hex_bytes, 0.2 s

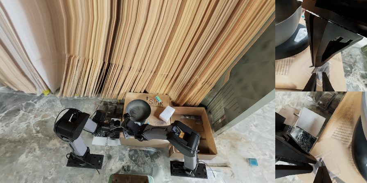R -63 972 362, -40 82 41, 86 19 47, 1. L -95 981 362, 89 46 0, 0 1 -100, 12. Camera 1189, 1 82 57, 100 -1 0

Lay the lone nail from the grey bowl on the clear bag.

8077FA7F27F780C7FAE5C800800800800800800DF3
